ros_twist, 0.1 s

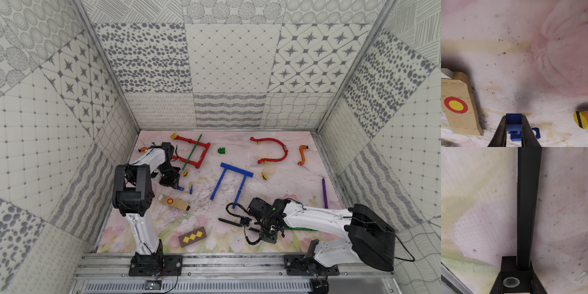R 109 -143 19, -1 -1 -100, 96 -29 0, 27. L 330 275 37, -10 -15 -98, 96 -29 -5, 16. Camera -118 57 881, 64 -1 -77, 0 -100 0

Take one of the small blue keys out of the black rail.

right_twist: {linear: {x: 0.000, y: 0.000, z: 0.000}, angular: {x: 0.00, y: 0.00, z: 0.00}}
right_gripper: {position: 0.000}
left_twist: {linear: {x: 0.004, y: -0.002, z: -0.020}, angular: {x: 0.00, y: 0.00, z: 0.00}}
left_gripper: {position: 0.000}
